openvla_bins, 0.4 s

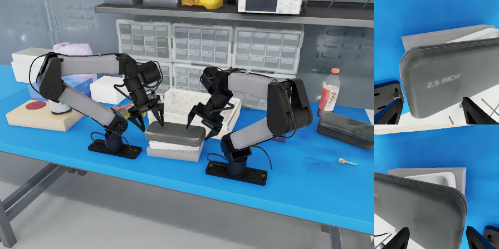R 38 24 1073, -43 68 59, 84 54 0, 74. L -127 3 1108, 38 89 24, 87 -25 -43, 79. Camera 635, 0 -88 -48

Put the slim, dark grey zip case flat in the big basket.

119 121 127 132 120 132 207 137 124 121 127 139 122 222
